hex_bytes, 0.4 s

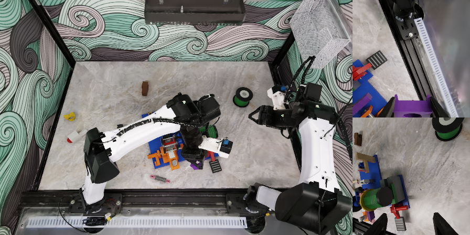R 307 673 366, -40 80 44, 90 44 1, 58. L 93 677 202, 34 84 -43, -37 -30 -88, 44. Camera 890, 1 88 48, 100 -1 0

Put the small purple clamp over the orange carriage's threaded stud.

7F77FE7FC8037F67FD61F6C68329068EF59DA6FFFF
